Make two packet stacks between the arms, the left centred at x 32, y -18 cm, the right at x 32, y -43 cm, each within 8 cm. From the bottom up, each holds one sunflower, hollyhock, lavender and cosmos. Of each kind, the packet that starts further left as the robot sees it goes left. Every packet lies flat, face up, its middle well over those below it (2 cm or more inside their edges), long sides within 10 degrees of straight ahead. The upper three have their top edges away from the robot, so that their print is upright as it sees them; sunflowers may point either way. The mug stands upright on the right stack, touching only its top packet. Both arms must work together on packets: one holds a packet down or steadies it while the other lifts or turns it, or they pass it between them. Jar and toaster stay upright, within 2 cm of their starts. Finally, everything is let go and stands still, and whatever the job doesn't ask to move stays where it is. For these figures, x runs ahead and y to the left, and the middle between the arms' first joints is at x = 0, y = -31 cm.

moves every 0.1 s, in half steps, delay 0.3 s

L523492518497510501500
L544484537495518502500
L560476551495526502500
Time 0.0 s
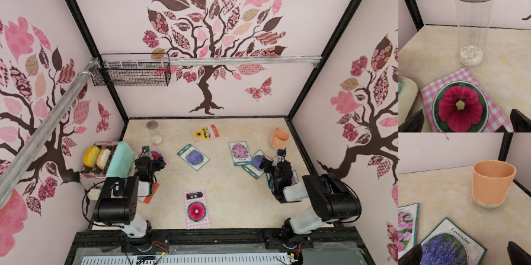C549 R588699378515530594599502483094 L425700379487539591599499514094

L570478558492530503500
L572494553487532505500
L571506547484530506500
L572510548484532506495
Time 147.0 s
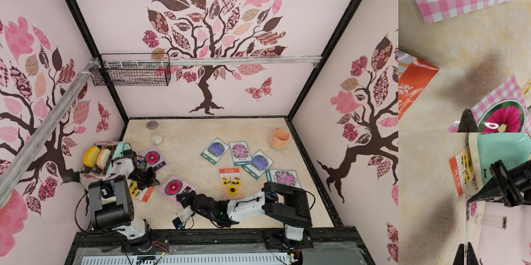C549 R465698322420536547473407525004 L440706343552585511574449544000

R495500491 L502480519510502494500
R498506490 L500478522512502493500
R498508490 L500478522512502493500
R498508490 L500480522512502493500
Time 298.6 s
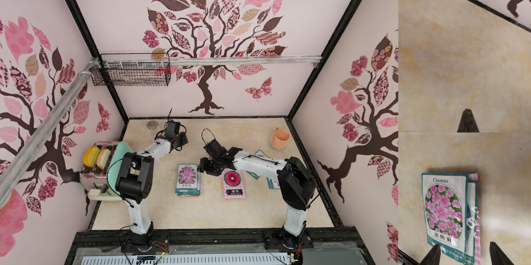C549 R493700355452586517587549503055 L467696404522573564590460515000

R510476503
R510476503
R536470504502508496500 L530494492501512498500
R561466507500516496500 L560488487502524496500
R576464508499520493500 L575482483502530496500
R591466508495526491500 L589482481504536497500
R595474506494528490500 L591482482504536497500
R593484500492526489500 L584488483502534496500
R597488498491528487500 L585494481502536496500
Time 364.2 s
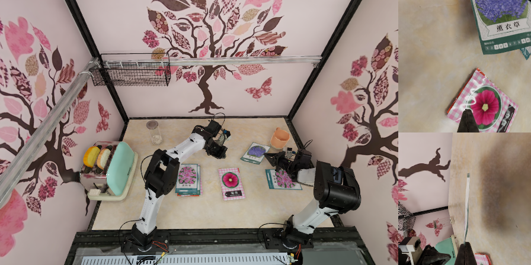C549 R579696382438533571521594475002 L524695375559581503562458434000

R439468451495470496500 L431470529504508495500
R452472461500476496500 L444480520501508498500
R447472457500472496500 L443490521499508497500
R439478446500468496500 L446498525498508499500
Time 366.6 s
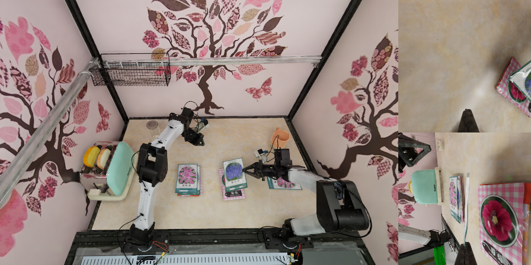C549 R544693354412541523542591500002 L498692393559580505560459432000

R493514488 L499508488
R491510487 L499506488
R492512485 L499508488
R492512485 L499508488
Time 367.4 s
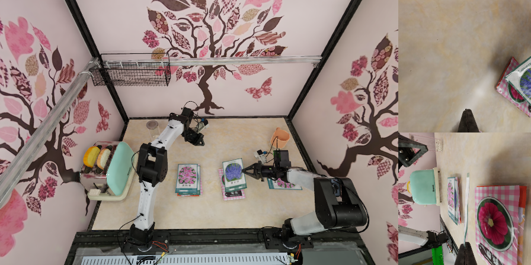C549 R543695354412541523542591501002 L498692393559580505560459432000

R493512483 L498508490
R493512483 L498506490
R492510485 L498508490
R494506486 L499508488
R493506488 L499508488
R494506488 L499508488
R494506488 L498508490
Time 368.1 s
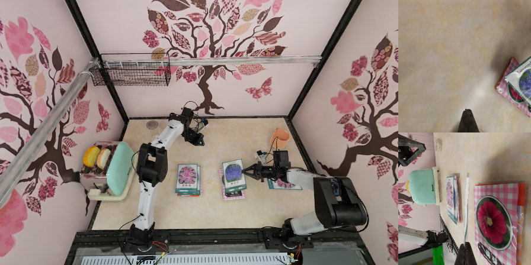C549 R543696354412541523542591500002 L498692392560580504560459432000

R493506488 L499508488
R494506488 L498508490
R494506488 L498508490
R494506488 L498508490
R494506488 L498508490
R494506488 L498508490
R494506488 L498508490
R495504491 L497508492
R497500496 L498506495
L497506496
L497506496
L497506496
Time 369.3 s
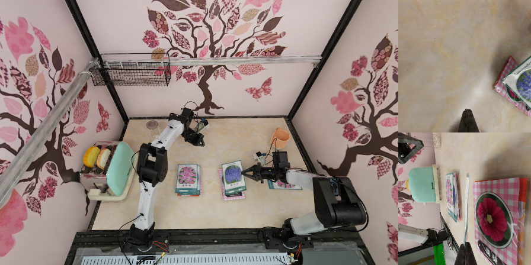C549 R543697352411541521542591499002 L498692392560580503560458432000

L496506498
L496506498
L496506498
L496506498
L496506498
L496506498
L498506499
L498506499
L498504499
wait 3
R496518498
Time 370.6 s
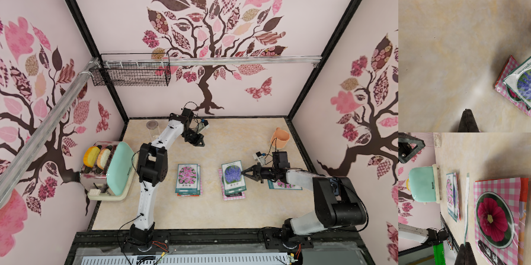C549 R543697352411541521541591500002 L498693392560580503560457432000

R493536497
R491536496498500499515
R491522500498500499515
R498510508503502484525
R505516509502502468515
R511524510503504453516
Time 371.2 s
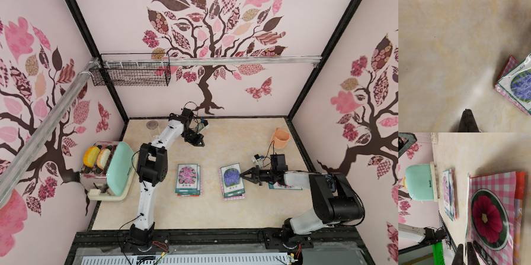C549 R541701351411540519541591500010 L498693392560580502560457432000

R516526512504504444508
R520528510504506440513
R522532506502506436509
R526526506500506440507
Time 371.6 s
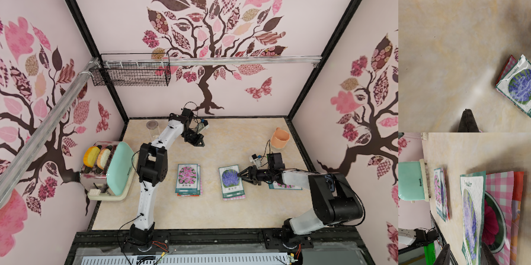C549 R540703351416550518552586502036 L498693392560580502560457432000

R531518508501508443500
R542510509502508454500
R548506505502508463500
R556494504502506472500
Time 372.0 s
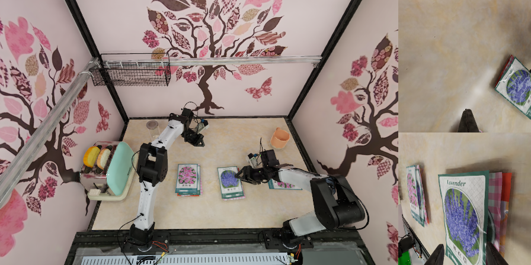C549 R539707351431570518572570504047 L498693392560580502560457432000

R556484507501506479500
R547480509503504484500
R538456509504504482507
R529434505501502479507
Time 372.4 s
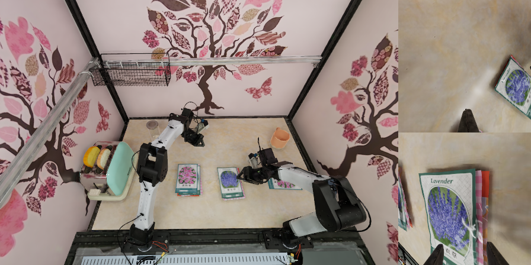C549 R543709350442579518581559503048 L498693392560580502560457432000

R524440505502504481500
R521462501501504485500
R521494488495504487500
R519504489494504488500
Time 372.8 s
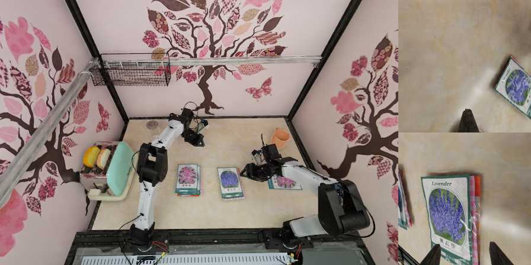C549 R547702352446582520584554504054 L498693392560580502560457432000

R515500496498504490500
R513498500500502491500
R513498500499502493500
R512498499499502493500
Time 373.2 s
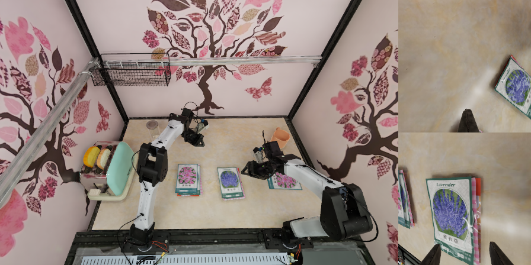C549 R548700352448583520585552503054 L498693392560580502560457432000

R511496501499502493500
R513496502501504494500
R513496502501504494500
R512496503501504494500
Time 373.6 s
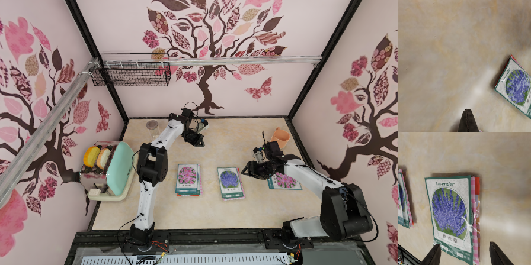C549 R548700352449584520585552503054 L498693392560580502560457432000

R512496503501504494500
R512496503501504494500
R512496503501504494500
R530490501502518487500
R547482500502534481500
R560478500503546479508
R568484497501554479508
R575500492497558479507
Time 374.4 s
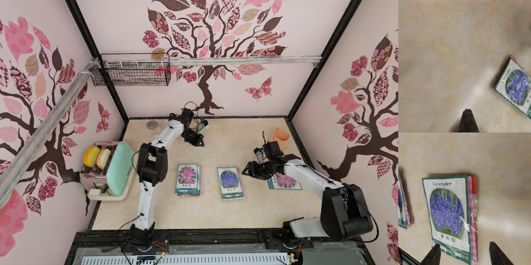C549 R550700352451585521587549501054 L498693392560580502560457432000

R577510488495560478500
R580512490495562478506
R583510493498562477500
R583510493498562477506
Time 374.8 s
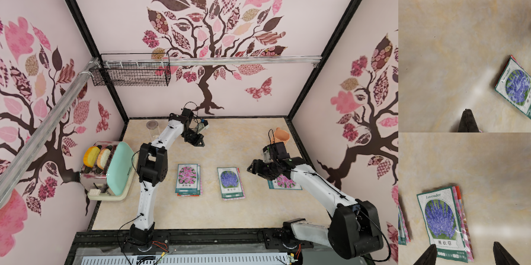C549 R557695353465587534589542484063 L498693392560580502560457432000

R586512492498564477500
R587514491498564477505
R587514489501564476500
R587514489501564476506
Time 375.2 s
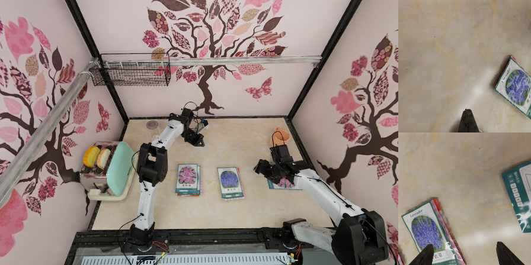C549 R567695352483589541586534462071 L498693392560580502560457432000

R587514489502564477500
R589514490503564475506
R590516488503564475500
R588518487501564474505
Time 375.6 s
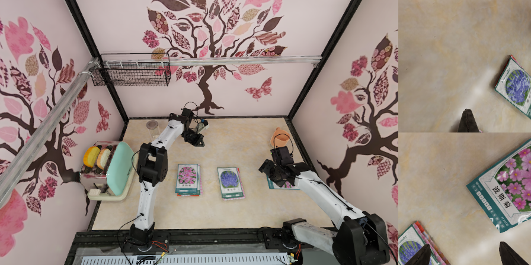C549 R577697352503590543576527440077 L498693392560580502560457432000

R588520487501564474500
R587524484501564474506
R586522483502564472500
R586522483503564470500
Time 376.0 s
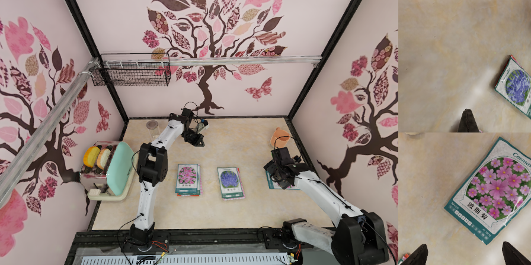C549 R587698352522588542559522423083 L498693392560580502560457432000

R583520484505564471500
R582520486507564472500
R581518488508562470500
R579520489508562470500
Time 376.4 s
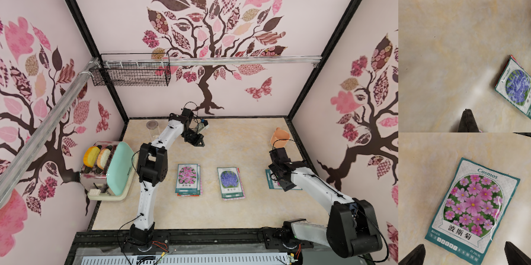C549 R597702350541585532538516409088 L498693392560580502560457432000

R573516491510558469500
R557504496510546474500
R540502499510530478500
R529506500510518485500
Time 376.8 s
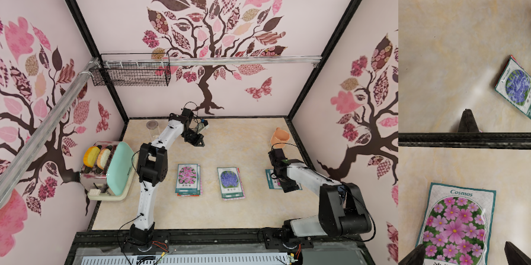C549 R607708348556581517513512402088 L498693392560580502560457432000

R523512498506512487500
R521516493502510487500
R522516486497508488500
R521516484497508488500
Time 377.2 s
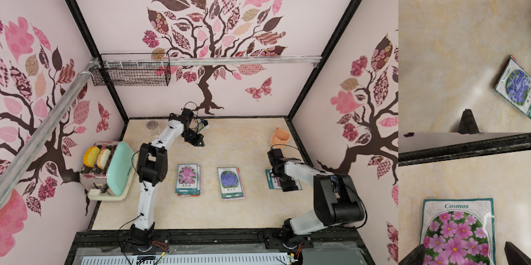C549 R610710349562577514502516401088 L498693392560580502560457432000

R521516484497506488500
R521518484496506489500
R521516484494506488500
R520512485494506488500
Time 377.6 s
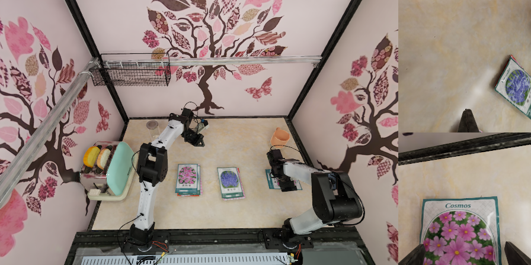C549 R610712350562577514501518402088 L498693392560580502560457432000

R519508484494506488500
R519504483494506488500
R520502481494506488500
R520502481494506488500
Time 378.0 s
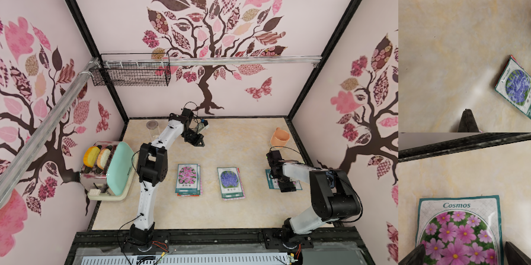C549 R611714350562577515500518402088 L498693392560580502560457432000

R518502480494506488500
R518502480494506488500
R519502478494506488500
R519502478494506488500
R518502480494506488500
R520502481494506488500
R520500481494506488500
R520500481494506488500
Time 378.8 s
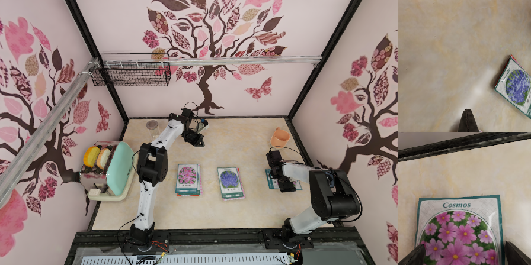C549 R611715350562577515500519402088 L498693392560580502560457432000

R520502481494506488500
R521508479494506488500
R522514477494508488500
R521514488493508488500
R521514497492508489500
R508514524493498492500
R496512549495488496500
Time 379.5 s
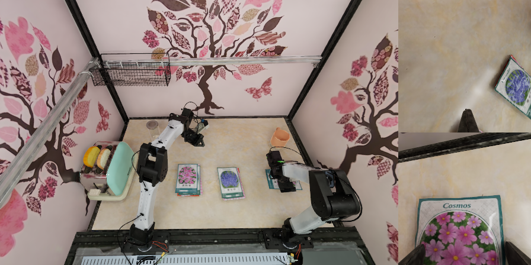C549 R611715351563576515500519402088 L498693392560580502560457432000

R486510562497482496500
R477508571500478500500
R468508576502476501500
R464508576502474501500
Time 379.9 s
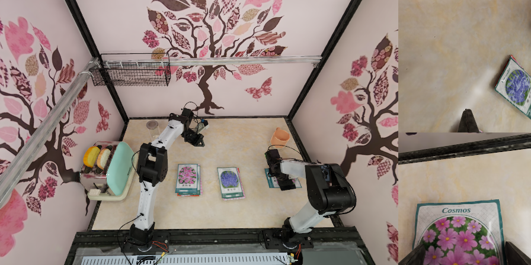C549 R612715354566574514504515401088 L498693392560580502560457432000

R473508556502480501500
R475510548499482502500
R476510542499482502500
R475510543500482500500
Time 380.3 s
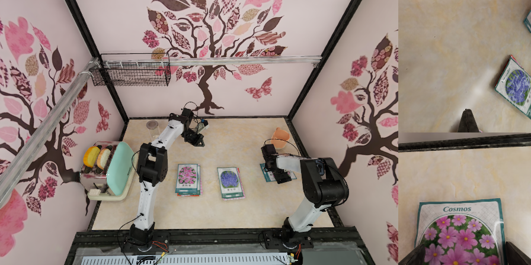C549 R608715365564573522515516402088 L498693392560580502560457432000

R479510534500486500500
R481510531498488499500
R483510527498490499500
R484510524498492499500
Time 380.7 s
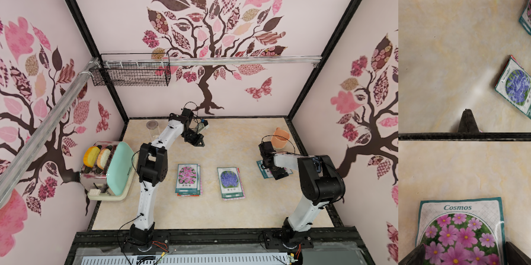C549 R604715371561574528524516404088 L498693392560580502560457432000

R486510520500492500500
R487510518500492500500
R486510520498492499500
R486510520498494499500
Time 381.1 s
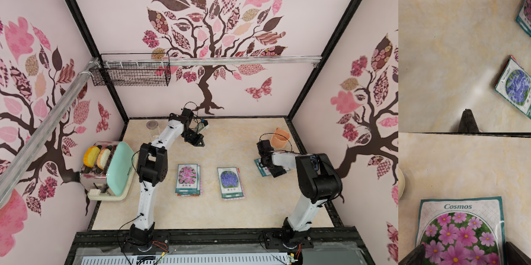C549 R602715375560574531529516406088 L498693392560580502560457432000

R490510515
R495510506
R499510502
R499510502
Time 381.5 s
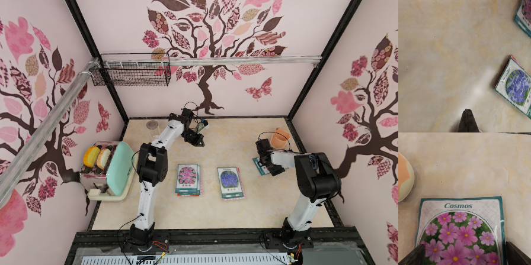C549 R600715378558574534532517407088 L498693392560580502560457432000

R499510502
R499510502
R499510502
R499510502
R500510500
R501510498
R501510498
R501510498
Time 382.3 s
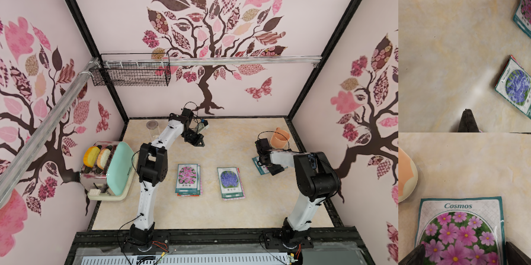C549 R599715379558574534533516407088 L498693392560580502560457432000

R501510498
R499510497
R499510497
R490510520499498502500
R480512541499496502500
R466510561499482502500
R455510565498470504500
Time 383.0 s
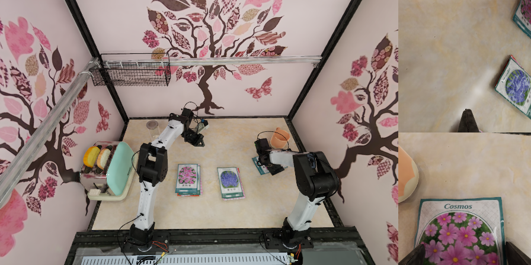C549 R599715379559573534534516407088 L498693392560580502560457432000

R453508562499460506500
R449508564500456509500
R452508559500458509500
R453508553500460509500
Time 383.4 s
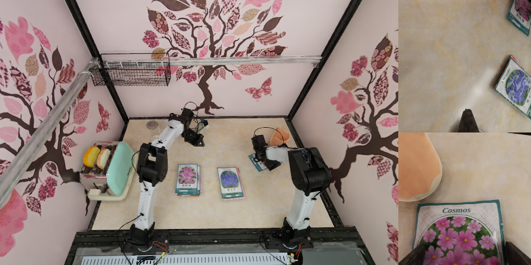C549 R596715387558572538542514410088 L498693392560580502560457432000

R456508545499462506500
R456508541499462506500
R452508545499460506500
R448508544499458506500
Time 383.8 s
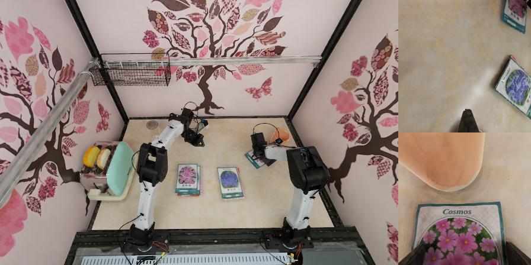C549 R591715395550572548557514419088 L498693392560580502560457432000

R451508538499462506500
R452508530499466506500
R457508526497470505500
R459508520497472505500
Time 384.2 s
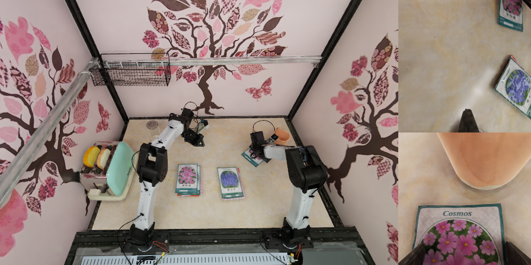C549 R586715401541573555569514429088 L498693392560580502560457432000

R464510516497476505500
R467510513497478505500
R469510514497480505500
R467510513497480505500
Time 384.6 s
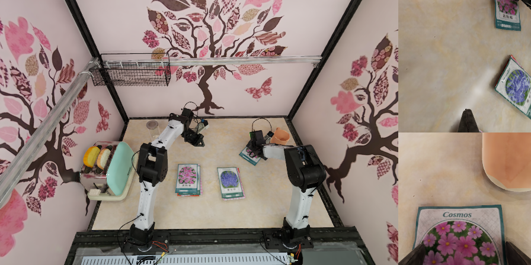C549 R581715405534573560577515438088 L498693392560580502560457432000

R472510509497484505500
R478510505497488505500
R482510500497490505500
R485510499497492505500
